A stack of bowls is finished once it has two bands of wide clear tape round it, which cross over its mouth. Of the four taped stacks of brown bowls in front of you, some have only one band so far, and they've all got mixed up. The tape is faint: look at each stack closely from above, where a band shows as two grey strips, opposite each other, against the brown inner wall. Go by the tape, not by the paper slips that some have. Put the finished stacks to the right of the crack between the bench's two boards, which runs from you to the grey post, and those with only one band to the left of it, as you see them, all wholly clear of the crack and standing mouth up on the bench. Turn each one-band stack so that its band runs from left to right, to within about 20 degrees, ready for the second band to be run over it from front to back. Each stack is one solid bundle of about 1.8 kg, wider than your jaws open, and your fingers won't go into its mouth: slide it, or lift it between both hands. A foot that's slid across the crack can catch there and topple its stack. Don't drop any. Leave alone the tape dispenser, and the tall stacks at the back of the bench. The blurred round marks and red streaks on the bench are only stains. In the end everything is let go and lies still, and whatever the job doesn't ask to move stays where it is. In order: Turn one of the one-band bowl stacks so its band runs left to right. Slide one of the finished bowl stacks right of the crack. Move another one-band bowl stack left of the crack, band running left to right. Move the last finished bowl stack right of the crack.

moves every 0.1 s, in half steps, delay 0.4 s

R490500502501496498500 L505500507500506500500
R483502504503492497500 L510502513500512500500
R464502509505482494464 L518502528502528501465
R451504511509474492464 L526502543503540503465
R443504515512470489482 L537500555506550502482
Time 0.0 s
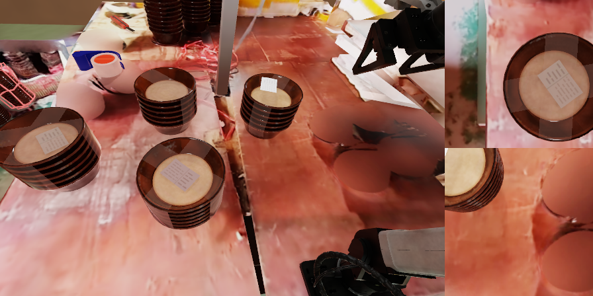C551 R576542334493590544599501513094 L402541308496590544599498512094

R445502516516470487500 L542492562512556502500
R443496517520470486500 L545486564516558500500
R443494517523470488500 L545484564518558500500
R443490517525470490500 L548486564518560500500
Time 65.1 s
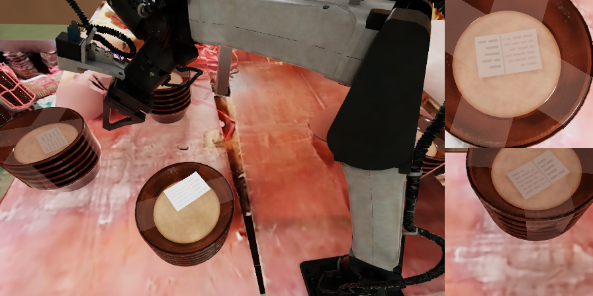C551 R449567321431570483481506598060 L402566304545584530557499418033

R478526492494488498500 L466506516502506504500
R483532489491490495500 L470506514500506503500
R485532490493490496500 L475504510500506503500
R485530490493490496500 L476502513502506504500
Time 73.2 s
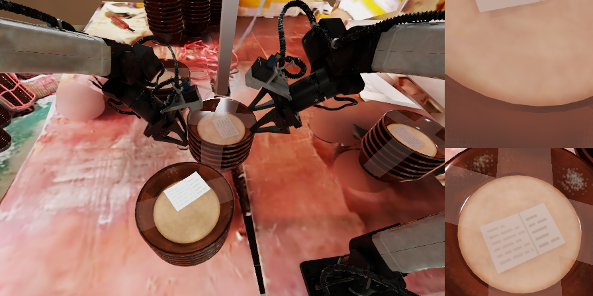C551 R522575333426567507500490599060 L487594332568572486500481402033

R494500498 L494500495
R510502501496504499500 L501498496504504495500
R511504499496506499500 L502496494502504494500
R510504498494504498500 L505496494502504494500
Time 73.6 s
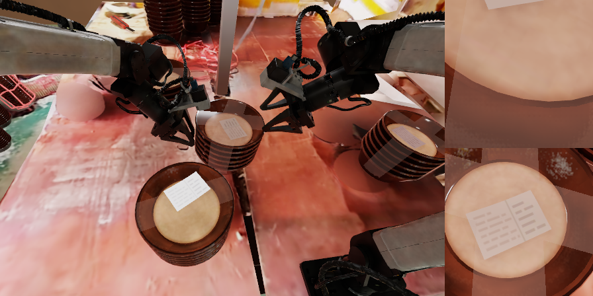C551 R528575334427567509501488599060 L490594332568572485501480402033

R510506498494504498500 L507496495502504494500
R510506498494504498500 L507496495502504494500
R508506497494504498500 L507496495502504494500
R507506495494502498500 L507496495502502494500
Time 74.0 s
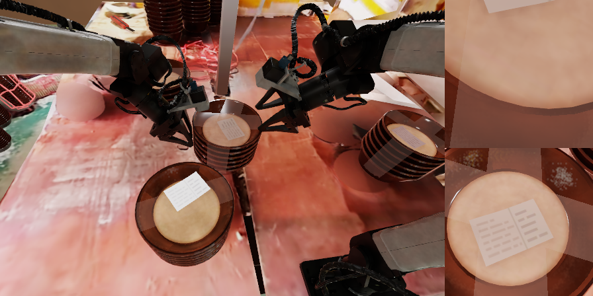C551 R526575334426567509500486599060 L489594332567573485501480402033

R504506495494502498500 L507496495502502494500
R504506495 L508496497
R502504494 L507490501504502495500
R501504496 L507490504504500495500
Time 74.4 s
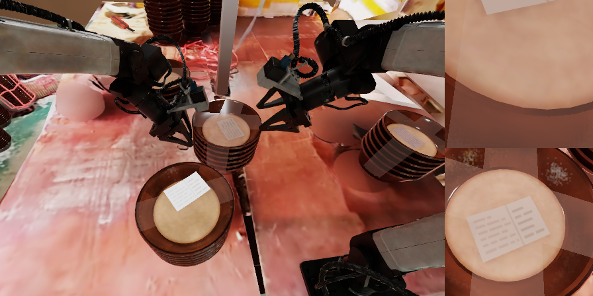C551 R527574335426567510500486599060 L489594332567573485500480402033

R501504496 L506490502
L506490502
L506488502
L503488503
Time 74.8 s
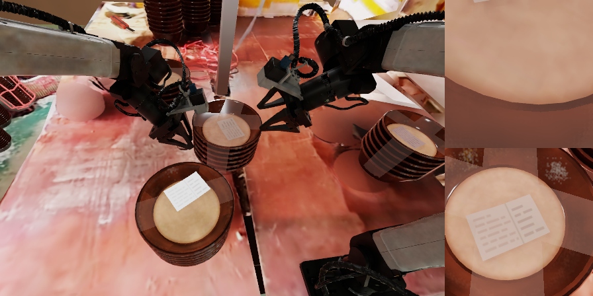C551 R527575334426567510501487599060 L489595331567573484500478402033

L503488503
L502488504
R517494501500506500500 L502492501
R531486503500512500500
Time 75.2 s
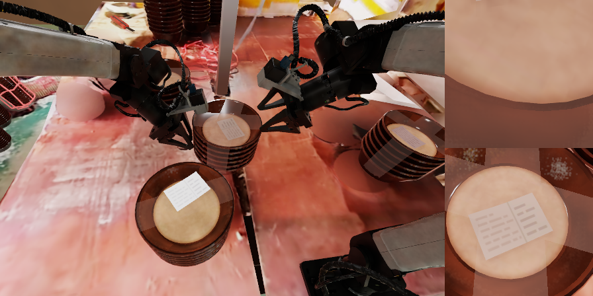C551 R527575334427567509501488599060 L489596331567572484500479402033

R528508498493512496500 L502500504504504495500
R513532490487508491500 L502502507508508491500
R503558481480504486500 L502502510510512485500
R498572480476504485500 L507504511513514482500
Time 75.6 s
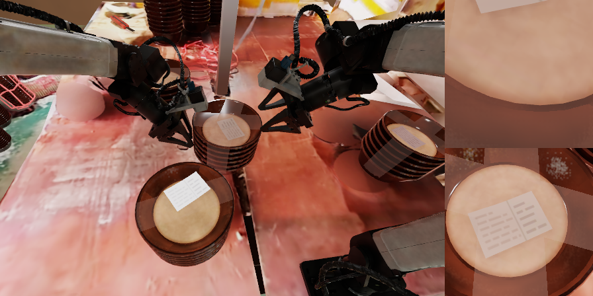C551 R530575335427568511504489599060 L489594331569571485500480402033

R486554486482500490500 L512506505510512485500
R475534492488496498500 L516510500505510488500
R467508498498494506500 L515512497501508493500
R463500500501492511500 L517510496501508493500
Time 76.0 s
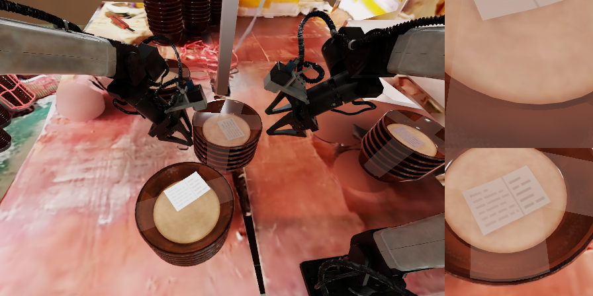C551 R533580333431572509509496600060 L489593332571569486496484401033

R462498502501492514500 L515510495501508493500
R459496502503492515500 L512510492501508493500
R458496503502494513500 L502510488500510494500
R449496504504494514500 L493510486500510494500
